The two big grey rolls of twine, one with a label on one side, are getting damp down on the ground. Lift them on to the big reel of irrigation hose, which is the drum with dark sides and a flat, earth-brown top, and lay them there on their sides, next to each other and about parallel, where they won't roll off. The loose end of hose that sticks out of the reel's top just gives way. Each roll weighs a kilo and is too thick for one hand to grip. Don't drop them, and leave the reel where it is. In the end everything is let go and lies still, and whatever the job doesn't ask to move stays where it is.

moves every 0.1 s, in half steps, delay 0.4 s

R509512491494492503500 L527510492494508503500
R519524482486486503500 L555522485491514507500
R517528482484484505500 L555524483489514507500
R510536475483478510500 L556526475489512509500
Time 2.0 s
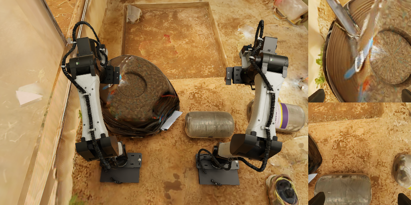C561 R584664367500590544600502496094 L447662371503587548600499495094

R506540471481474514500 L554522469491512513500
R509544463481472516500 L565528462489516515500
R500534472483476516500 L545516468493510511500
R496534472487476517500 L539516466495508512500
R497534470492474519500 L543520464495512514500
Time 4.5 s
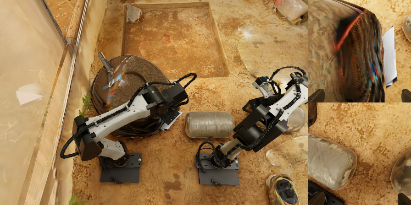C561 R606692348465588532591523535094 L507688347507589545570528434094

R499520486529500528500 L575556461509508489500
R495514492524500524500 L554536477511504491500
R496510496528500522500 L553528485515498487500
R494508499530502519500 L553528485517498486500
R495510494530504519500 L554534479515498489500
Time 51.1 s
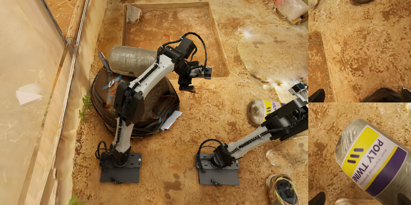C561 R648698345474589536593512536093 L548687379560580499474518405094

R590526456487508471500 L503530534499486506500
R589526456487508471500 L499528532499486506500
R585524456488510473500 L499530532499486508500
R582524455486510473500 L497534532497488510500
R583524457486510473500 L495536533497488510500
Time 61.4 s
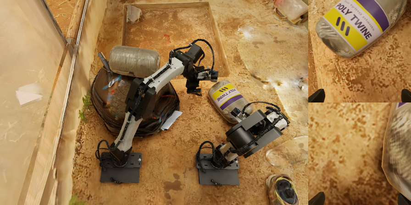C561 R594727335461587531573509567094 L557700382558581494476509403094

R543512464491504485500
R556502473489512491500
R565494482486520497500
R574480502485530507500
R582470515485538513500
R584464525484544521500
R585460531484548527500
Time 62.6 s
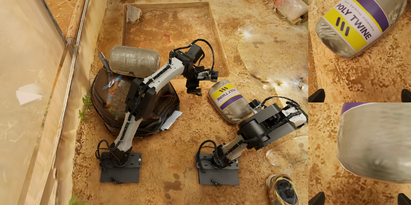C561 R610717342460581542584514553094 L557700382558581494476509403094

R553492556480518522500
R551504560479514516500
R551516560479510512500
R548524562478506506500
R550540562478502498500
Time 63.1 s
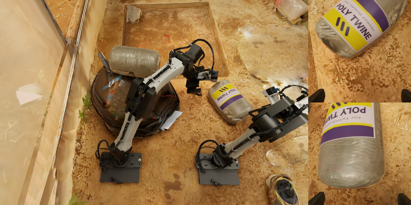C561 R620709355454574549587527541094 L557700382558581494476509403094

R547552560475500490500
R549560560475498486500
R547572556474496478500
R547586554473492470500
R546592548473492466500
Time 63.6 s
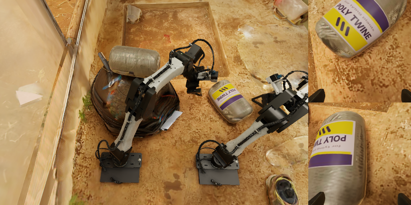C561 R626708371449572547585533542094 L557700382558581494476509403094

R548600548472490460500
R548604548474488456500
R547600536474490456500
R549592530476492458500
R536570501479500466500
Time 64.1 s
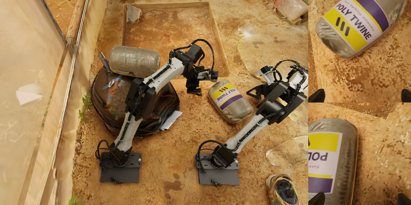C561 R625715385447576538581532549094 L557700382558581494476509403094

R522554480482504474500
R500550456477506484500
R482550437469504491500
R469554426464504497500
R458556413460504500500
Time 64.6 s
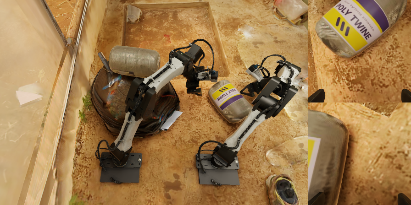C561 R622724393453583529579525557094 L557700382558581494476509403094

R443558399456502504500
R432558390454502506500
R423560382451502508500
R423562382451500508500
R434564393449500509500
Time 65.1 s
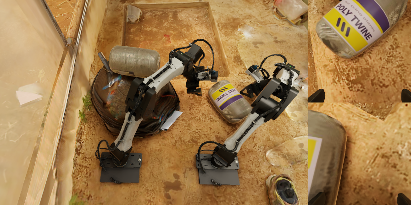C561 R621722392460584537581514557093 L557700382558581494476509403094

R500500500500500500500
R500500500500500500500
R500508500492500505500
R512518497490502499500
R518522496490504495500
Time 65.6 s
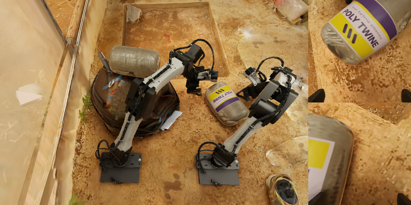C561 R615720387458581540581513558093 L557700382558581494476509403094

R520524496488504495500
R522526496488506495500
R522526496488506495500
R522526496489506493500
R522524496489504493500
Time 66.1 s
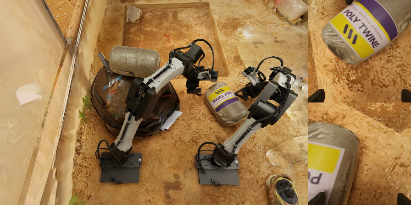C561 R612717388454578542579514560093 L557700382558581494476509403094

R520522496491504491500
R518520496493504493500
R516516495495502492500
R514514495495502492500
R514514495495500492500
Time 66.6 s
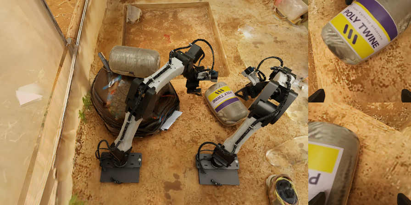C561 R612718388454579540579516559093 L557700382558581494476509403094

R512512497497500492500
R510512497499500494500
R510510497
R506508497
R502506500
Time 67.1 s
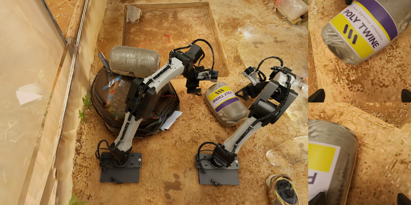C561 R613719388455580540580517558093 L557700382558581494476509403094

R500504500
hold
hold
hold
R496502498
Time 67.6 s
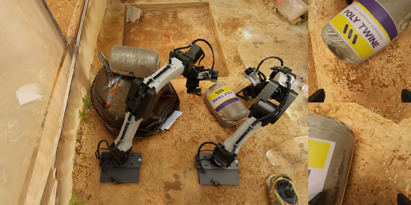C561 R615720387458582538581515557093 L557700382558581494476509403094

R496500498
R496500498
R496500498
R496500498
R517488511502500498500
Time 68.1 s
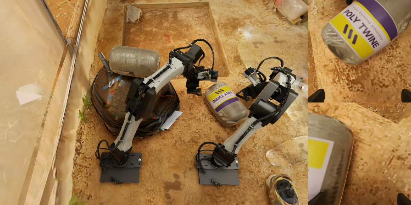C561 R615720387458582539581514557093 L557700382558581494476509403094

R540478521505500493500
R560478501505496484500 L504516502500498498500
R574470475506494475500 L510532505498496498500
R578466447503492470500 L513548507496494498500
R579466437501490468500 L513558509494492499500
R569462440501486468500 L513562509492492499500
R559462435499482470500 L515566509492492497500
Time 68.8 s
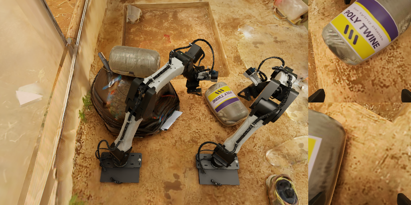C561 R619722388460583538580511559093 L557701382559581494477510403094

R552462427497480470500 L519566508492492495500
R547462422496480472500 L519566508493492495500
R523472416494482480500 L521566508493492495500
R500482414493482491500 L519566510493490495500
R482490413492482499500 L519566510493490493500
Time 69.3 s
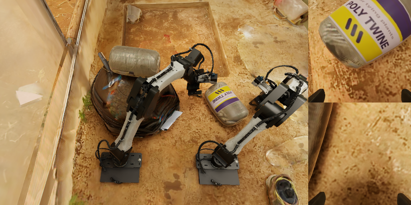C561 R633725376471589534577501563093 L559709385560580495480509402094

R487480441496488498500 L514550505493492495500
R472480450499492506500 L514546503495494494500
R458484456501494512500 L516546503495494494500
R444490453502496520500 L516552503495494494500
R457482464503498516500 L512548499494496497500
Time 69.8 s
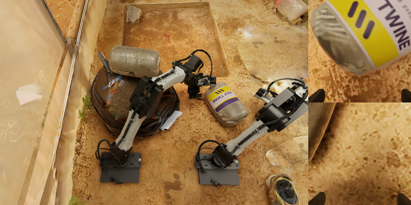C561 R636730360472593525570503571093 L562721387562578496485507401094

R458476480508500517500 L510546495494496497500
R459474490510500517500 L509538493496496496500
R455476492510500519500 L509534493496496496500
R453480488506500520500 L509534493496498496500
R457482488502502518500 L509532491494498499500
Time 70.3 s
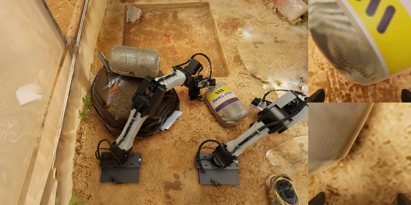C561 R628736351462591519566513574093 L564728389564577498488507401094

R457486486500500518500 L507530489494498499500
R459488486498500518500 L505528488494498499500
R458490484498500518500 L505528488
R458494482496500518500 L505528486
R458496480494498519500 L505530486
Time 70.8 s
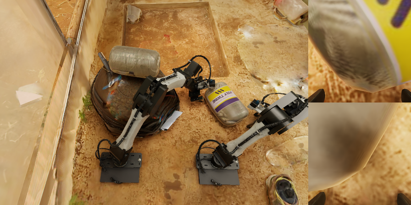C561 R624736350456587524565512575093 L566731390566575499490507401094

R460498477491498517500 L505528486
R464498477489500515500 L503526486
R468496477489500515500 L501524486
R472496476487502513500 L501520486
R474496478487502511500 L501518486
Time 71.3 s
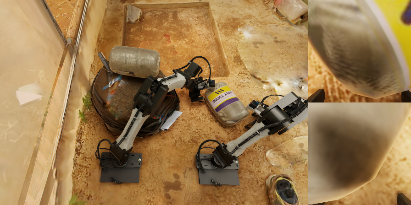C561 R621736350452584527563511577093 L566732391567574500491508401094

R474496476485502511500 L501518488
R474496476485502511500 L499514490
R476496476485502511500 L500506496
R476496478485502511500
R476496478485502511500
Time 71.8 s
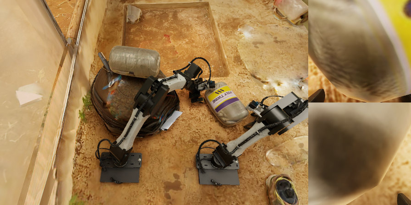C561 R620736350451583528563511577093 L567734390567574499491506401094

R476496476485502511500
R476496476485502511500
R476496476485502511500
R476496476485502511500
R476496476485502511500
R476496476485502511500
R476496476485502511500
R476496476485502511500
R465484485489502513500 L504496498500502498500
R455474492493504513500 L508496495500504498500
R451466494497506514500 L512494495498506496500
R458464498497504510500 L510494495500506498500
R466470497495504510500 L516494495500508496500
R468474497495504510500 L515494491498510498500
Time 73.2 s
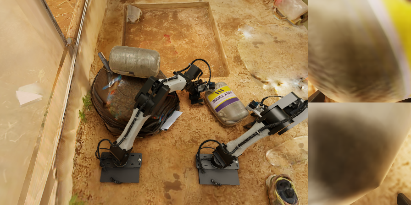C561 R619736350450582529563511577093 L567736388567575497491504401094

R467476495493504511500 L515494489498510498500
R473482494493504509500 L509496489498510500500
R481488494491504507500 L503500488498508502500
R487494493490502505500 L501500492500506502500
R489498493488502503500 L499502492
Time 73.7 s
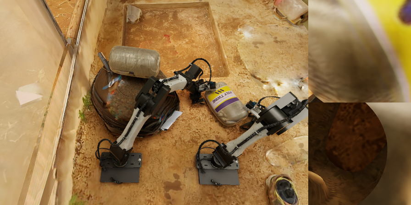C561 R614736350447580529562514577093 L569735388568573495489504401094

R489498493488502503500 L499502492
R489498493488502505500 L499502494
R489498493488502505500 L502500496
R489498493488502503500
R489498493488502503500
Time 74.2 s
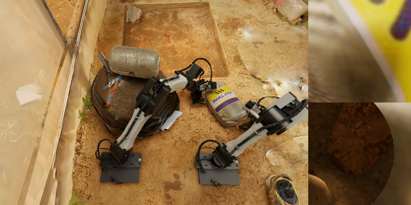C561 R614736350446579529562514577093 L570735388569572494487503401094

R489498493488502505500
R489498493488502505500
R489498493488502503500
R484478495493504507500
R480462500497504508500 L500500500500500498500
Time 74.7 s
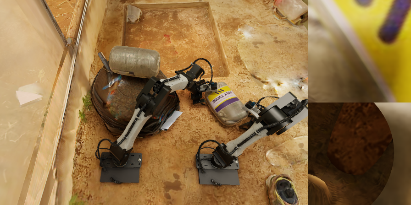C561 R614736350446579529562514577093 L570735387568573492485503401094

R476450502499506510500
R476450502499506510500
R480454502499506508500 L500500500500498496500
R486460501499506506500
R488464503498506504500 L500500500501498494500
R490468501498504504500 L498500498501498494500
R492474501 L498496500501498492500
R494478501496504502500 L500486502501498492500
R496484498 L500484502501498494500
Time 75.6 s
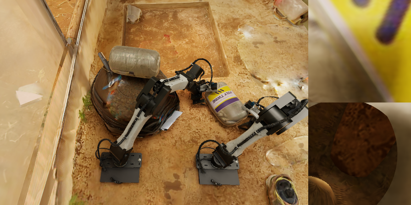C561 R612735350445579528562516577093 L570735387569572492485503401094

R498488498494504501500 L500484500501498494500
R500494498494502501500 L500484500504498496500
R500500496492502499500 L498484500504498496500
R502500496492502499500 L498484500
R502500496492502499500 L498486500
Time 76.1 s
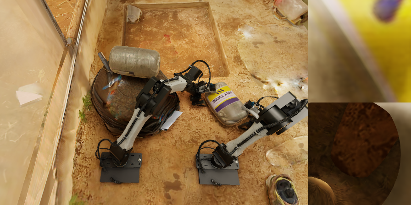C561 R612735350445579528562517577093 L570737386571570492485503401094

R502500496492502499500 L500486504
R502500496492502499500 L502486504
R500500496492502499500 L502486504
R502500496492502499500 L502486504
R502500496492502499500 L502488504
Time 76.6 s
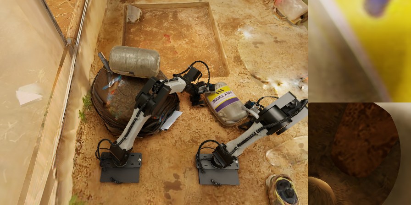C561 R612735350445579528562517577093 L569737386572569492486503401094

R502500496492502499500 L502492502
R502500496492502499500
R502500496492502499500 L500504500
R502500496492502499500 L500506500
R502500496492502499500 L500506500
R502500496492502499500 L500506500
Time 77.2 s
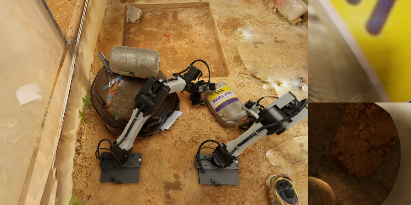C561 R612735350445579528562517577093 L570734386573568493486505401094

R502500496492502499500 L500506500
R502500496492502499500 L500506500
R500500496492502499500 L500506500
R502500496492502499500 L500506500
R502500496492502499500 L500506500
R502500496492502499500 L500504500
R502500496492502499500 L500506500
R502500496492502499500 L500504500
R502500496492502499500 L500504500
R502500496492502499500 L500504500
R502500496492502499500 L500504500
R502500496492502499500 L500504500
R502500496492502499500 L500504500
R498492496494502501500 L500506500
R494486497494502503500 L500506498
R492480499494502503500 L498508498
R490474499494502503500 L498508496
R488468499496502504500 L496510496
R488466499496502504500 L495512494
R488470499496502504500 L495512494
R488474499496502504500 L493512495
R488474499496502504500 L493512493
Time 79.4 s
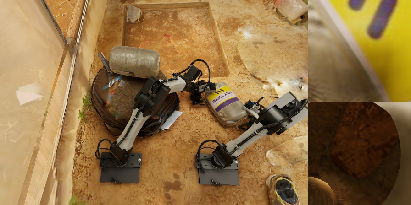C561 R612735350445579528562517577093 L570734386573568494487506401094

R488474499496502504500 L495512494
R488474499496502504500 L498506496
R488474499496502504500
R490476499496502504500
R494476499
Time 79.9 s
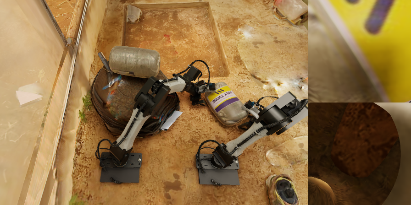C561 R612735350445579528562517577093 L570735386573568494486505401094

R500480500
R502486502
R504494504
R507498505
R507500505
